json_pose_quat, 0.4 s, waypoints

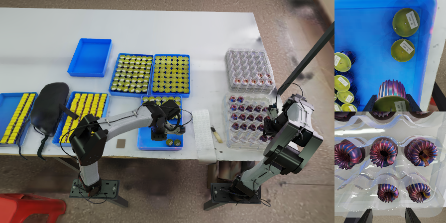R 254 -483 61, -1 1 -100, -6 -100 -1, 39. L 237 26 58, 8 -7 -99, -100 -1 -8, 33. Camera -136 -14 913, 51 1 -86, 3 -100 0
{"right": {"position": [0.254, -0.483, 0.061], "rotation": [0.003, -1.000, 0.029, 0.003], "gripper": 0.039}, "left": {"position": [0.237, 0.026, 0.058], "rotation": [0.005, -0.710, 0.702, -0.055], "gripper": 0.033}}

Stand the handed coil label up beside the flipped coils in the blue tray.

{"right": {"position": [0.251, -0.481, 0.051], "rotation": [0.005, -1.000, 0.025, 0.012], "gripper": 0.038}, "left": {"position": [0.228, 0.031, 0.034], "rotation": [0.004, -0.717, 0.697, -0.024], "gripper": 0.022}}
